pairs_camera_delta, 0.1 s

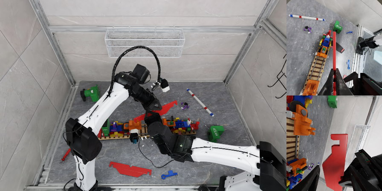R 30 104 747, -30 -47 83, -26 -80 -54, 64. L 73 55 752, 69 49 54, 30 48 -82, 6. Camera 888, 1 -64 -77

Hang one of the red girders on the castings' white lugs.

R: grip=+1 | L: position x=-1 y=+2 z=-3 rotation rx=-0.6 ry=+0.4 rz=+0.1 grip=-6
